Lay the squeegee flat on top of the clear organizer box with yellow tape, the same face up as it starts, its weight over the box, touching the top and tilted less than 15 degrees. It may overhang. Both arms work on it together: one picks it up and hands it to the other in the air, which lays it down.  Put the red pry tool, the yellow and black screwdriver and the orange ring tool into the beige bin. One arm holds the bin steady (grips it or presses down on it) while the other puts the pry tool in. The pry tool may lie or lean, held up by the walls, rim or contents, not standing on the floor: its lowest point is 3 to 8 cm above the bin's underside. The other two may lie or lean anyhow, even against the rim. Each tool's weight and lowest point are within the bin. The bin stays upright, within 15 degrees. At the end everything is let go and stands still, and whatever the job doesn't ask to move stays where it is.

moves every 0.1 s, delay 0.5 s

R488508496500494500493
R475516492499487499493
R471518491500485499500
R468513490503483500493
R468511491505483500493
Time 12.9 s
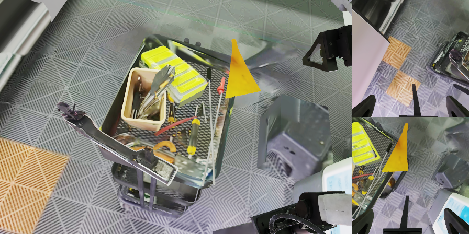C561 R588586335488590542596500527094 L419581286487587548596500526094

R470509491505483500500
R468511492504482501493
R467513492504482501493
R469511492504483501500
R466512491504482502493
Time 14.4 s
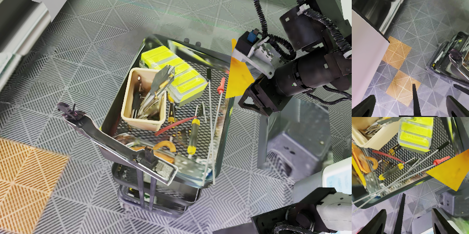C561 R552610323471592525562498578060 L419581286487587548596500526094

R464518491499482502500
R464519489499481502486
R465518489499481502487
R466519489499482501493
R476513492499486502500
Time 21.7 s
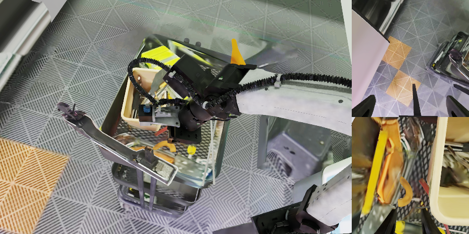C561 R516646313467594500499500600033 L419581286487587548596500526094

R507518501502501497500
R507519501502501497500
R508518500502502497500
R507518500502502497500
R506518501502503497500
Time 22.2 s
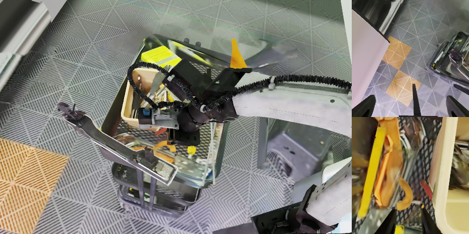C561 R516649313467595500498500600033 L419581286487587548596500526094

R506517501502503497500
R506518501502503497500
R506518500501504497500
R506517500501504497500
R505513501501503498500
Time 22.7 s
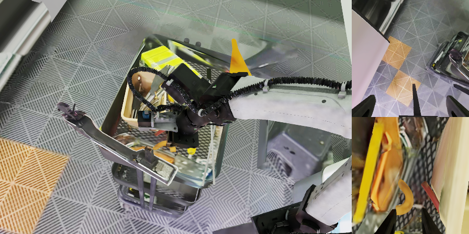C561 R515652313467595500498500600033 L419581286487587548596500526094

R504508501501503499500
R502505502501502500500
R500503502
R500502501501501501500
R500502501
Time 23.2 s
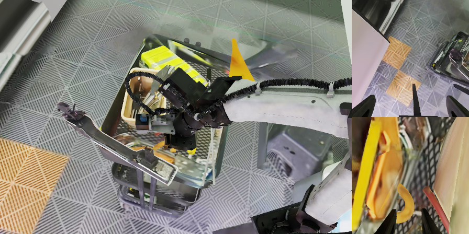C561 R514655313467595500497499600033 L419581286487587548596500526094

R500502501
R500503501
R501503501
R501503500
R502503500
R503503499
R503503499
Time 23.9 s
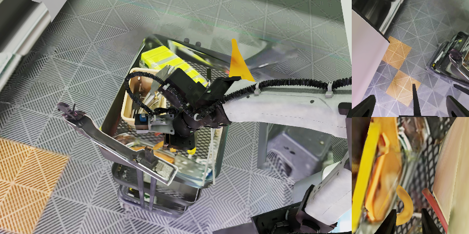C561 R514655314467594501497498600033 L419581286487587548596500526094

R503503499
R503503500
R503503499
R503503499
R503504499
R503504499
R503504499
R503504499
R504504499
R504504498
R504503499
R503502499
R502502500
R502502499
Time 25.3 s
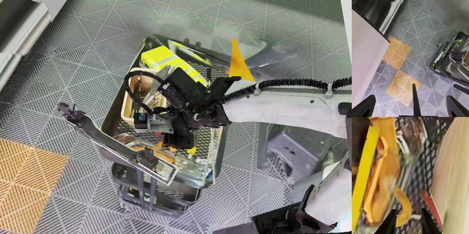C561 R513655314465594501497497600033 L419581286487587548596500526094

R502502500
R502502500
R503502499
R503502499
R502502499
R503502499
R502502500
R503502499
R502502499
R503502499
R503502499
R502502499
R502502500
R502502500
R502502499
R502502499
R503502500
R503502500
R502502499
R502502499
R502502499
R503502500
R503502499
R502502499
R502501500
R502501500
R502501500
R502501500
R502501500
R502501500
R502501500
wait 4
R501501500500501499500
R501503500
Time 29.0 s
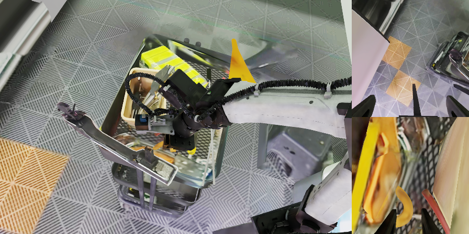C561 R514656313466594501497498600033 L419581286487587548596500526094

R502505500499500498500
R502507500
R502509499498500497500
R503509499498500497500
R502509499498500497500
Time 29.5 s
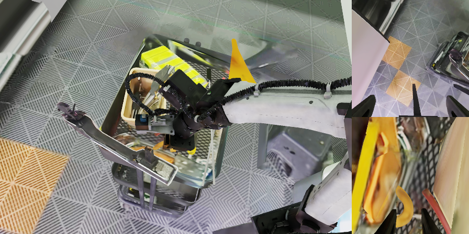C561 R514656313466594501498498600033 L419581286487587548596500526094

R502508499
R502508499499500497500
R502508499499500497500
R503509499498500497500
R503509499498500497500
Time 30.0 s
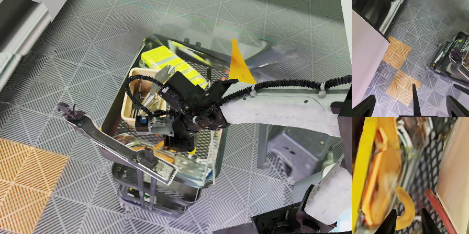C561 R514658313468595500498500600033 L419581286487587548596500526094

R500500500500500500500
hold
R500499500
R501499500
R501498500
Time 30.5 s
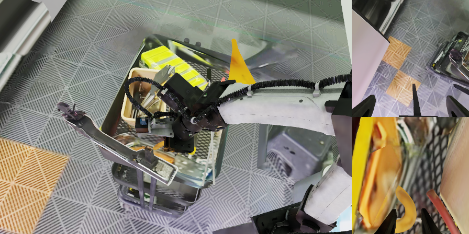C561 R515659313469595499499501600033 L419581286487587548596500526094

R501497499
R501496499
R502495499
R502494499
R502494499
R502494499500500500466
R502494499500500500466
R502494499500500500484
R502494499500500500484
R502495499500500500484
R502495499
R502495499
R502495499
R502495499
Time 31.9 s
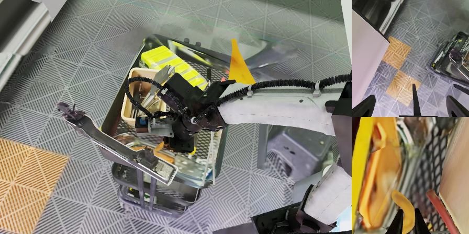C561 R515659313469595499499501600016 L419581286487587548596500526094

R502495499
R501497499
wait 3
R501491500
R501482500
R500473501
R496466502
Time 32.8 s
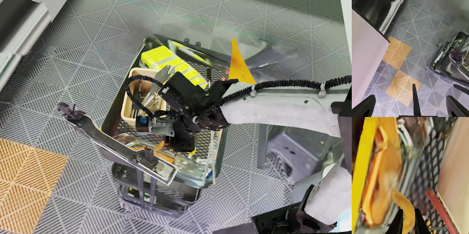C561 R515658313468595500499500600016 L419581286487587548596500526094

R493463505
R494463504
R496465503
R497465502
R497465502
R497464502
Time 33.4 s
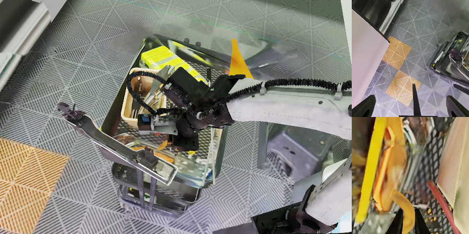C561 R516650312469595499499501600016 L419581286487587548596500526094

R497464502
R498464502
R495460504502500499490
R493456507504501497490
R485465516509502492490
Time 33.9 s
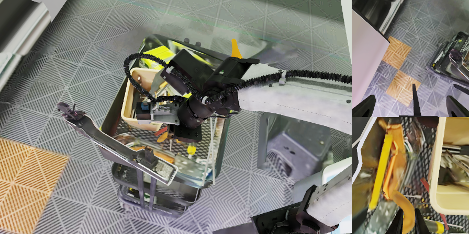C561 R515640312469595499499501600016 L419581286487587548596500526094

R480481522513504486490
R477500527514505480490
R479510530515507477490
R481507534518508477490
R483502535520508479490
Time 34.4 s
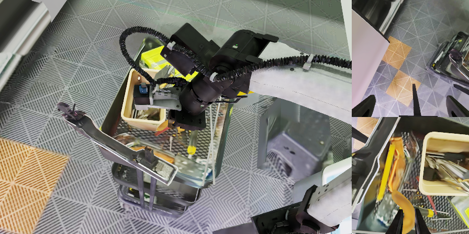C561 R513625314468595502499498600016 L419581286487587548596500526094

R486508531519507482490
R492518526517507484490
R500520519511506486490
R501523514507504490490
R500521511505503493490
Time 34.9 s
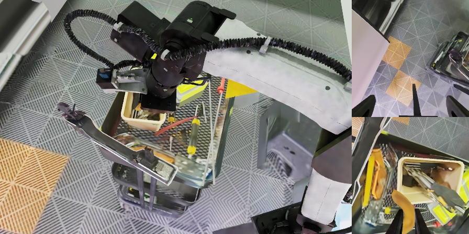C561 R500619323484597521501479598016 L419581286487587548596500526094

R500522508503502494490
R500526507502501494490
R499527506502501494490
R497527507502501495490
R495525507502501497490
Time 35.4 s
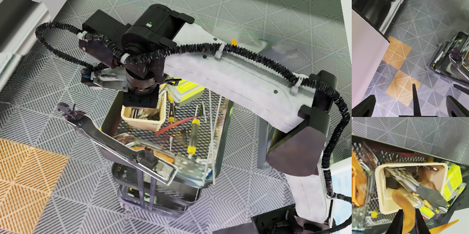C561 R497622329498594535503465594016 L419581286487587548596500526094

R494526508502501497490
R494527507502500496490
R493522508502500497490
R494521507502500497490
R495520507502500497490
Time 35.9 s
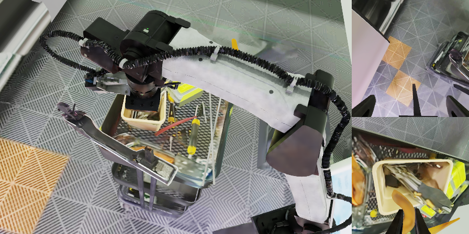C561 R499626329502594535502465594016 L419581286487587548596500526094

R496519506502500497490
R496518506502500497490
R496517506502500497490
R495515507502500497490
R495515507502500497490
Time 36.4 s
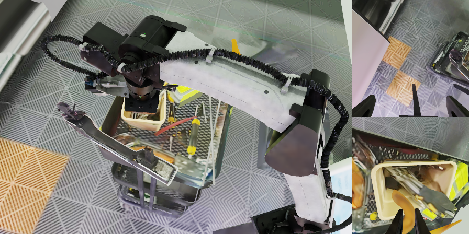C561 R498628330502594534502466594016 L419581286487587548596500526094

R495515507502500497490
R495515507502500497490
R495515507502500497490
R495512506
R495503505
R495496504503500502490
R496494503502500503490
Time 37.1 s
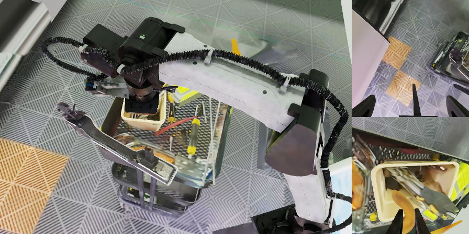C561 R499629330504594534502466594016 L419581286487587548596500526094

R496495502502500502490
R497495501
R497495501
R497495501
R497495501
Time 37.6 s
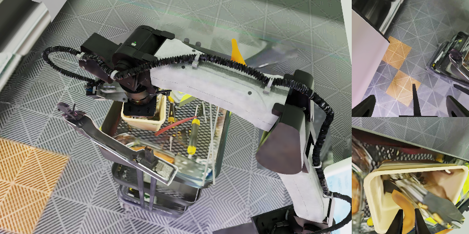C561 R498634331507594535501465594016 L419581286487587548596500526094

R497495501
R497495501
R498496501
R499498500
R499498500
R499498500
R498501500501500502490
R497504500
R497505500501500503490
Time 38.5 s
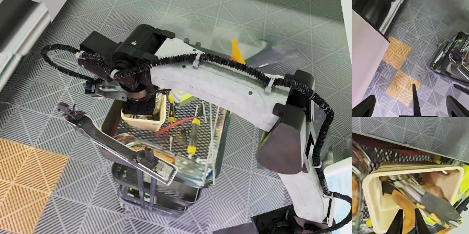C561 R498633331506593536501464593016 L419581286487587548596500526094

R500506498
R501506498
R501503498
R501502498501501502490
R501503498
R502502498
R502502498
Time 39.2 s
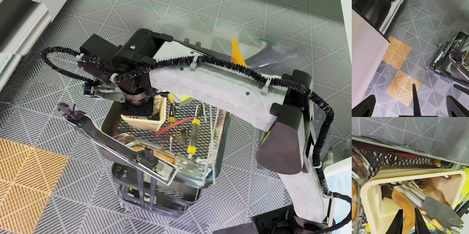C561 R497636332505593536501464593016 L419581286487587548596500526094

R502503498
R502502498
R502502499
R502502499
R502503498
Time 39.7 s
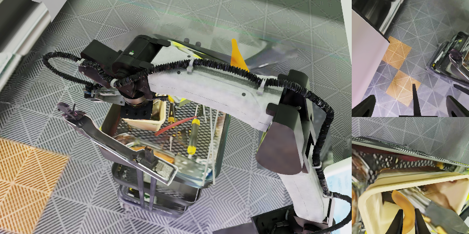C561 R496638332504593536502463593016 L419581286487587548596500526094

R502500499
R503501498
R503501499
R504501499
R500500500500500500490
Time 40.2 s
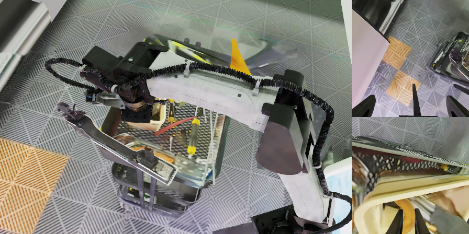C561 R496642332504593536502463593016 L419581286487587548596500526094

R500500500
hold
hold
R500500501500500500514
hold
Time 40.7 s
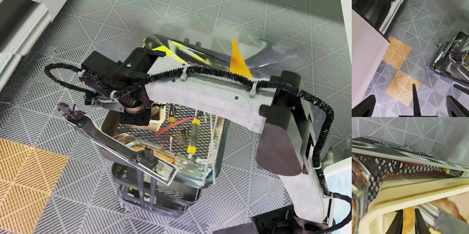C561 R495644331504593537501463593016 L419581286487587548596500526094

hold
R501501499499500500490
R501502499499500500489
R500502498499500500494
R500502498
R501501499
R501501499
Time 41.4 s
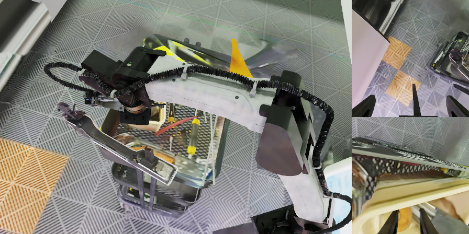C561 R495643332504592538501462592026 L419581286487587548596500526094

R501501499499500500506
R501501499499500500506
R501502499
R501501499
R501502498
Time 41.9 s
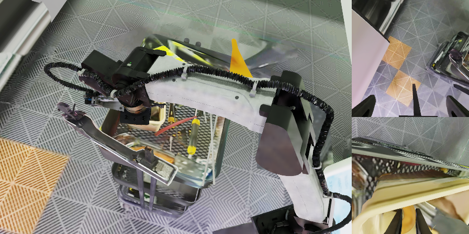C561 R495643332504592538501462592018 L419581286487587548596500526094

R501502498
R501490499
R501479499
R501469499
R504466497
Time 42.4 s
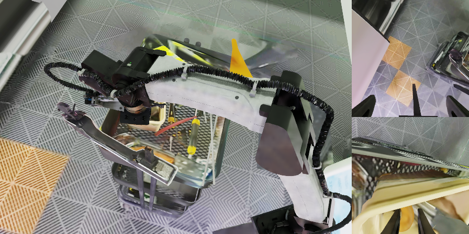C561 R495643332504592538501462592024 L419581286487587548596500526094

R512467494497503497500
R517468492496505497500
R526481490496513499500
R533493488497519501500
R538497488497523503500
R539488490500526507500
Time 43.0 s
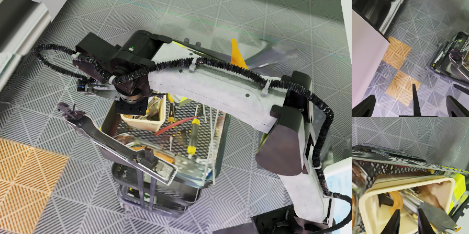C561 R492632333499591541504459591024 L419581286487587548596500526094

R534478494503528512500
R533477496505529514500
R531480498505529514500
R531483499505529513500
R531485499505529513500
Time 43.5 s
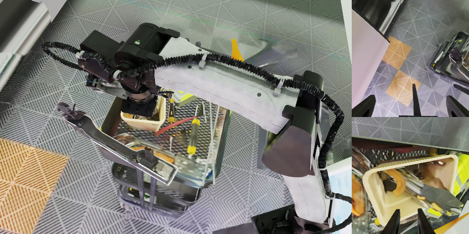C561 R500630329507593537518462591024 L419581286487587548596500526094

R532485499506530513500
R532485498506530513500
R532484498506529513500
R532485498506529512500
R533486498505529512500
